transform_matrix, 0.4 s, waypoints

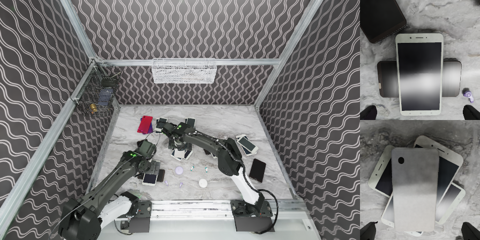R 319 53 84, 24 -5 -97, -10 -99 3, 89. L 184 228 101, 24 -4 -97, -14 -99 0, 89. Camera -116 61 900, 62 -1 -78, -1 -100 0
right matrix: 0.967 -0.101 0.235 0.319 -0.092 -0.995 -0.048 0.053 0.239 0.025 -0.971 0.084; gripper: 0.089
left matrix: 0.960 -0.138 0.243 0.184 -0.133 -0.990 -0.036 0.228 0.246 0.003 -0.969 0.101; gripper: 0.089

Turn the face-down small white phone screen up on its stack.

right matrix: 0.965 -0.124 0.232 0.318 -0.116 -0.992 -0.050 0.060 0.236 0.022 -0.971 0.047; gripper: 0.090
left matrix: 0.960 -0.138 0.242 0.184 -0.133 -0.990 -0.038 0.228 0.245 0.004 -0.970 0.101; gripper: 0.090
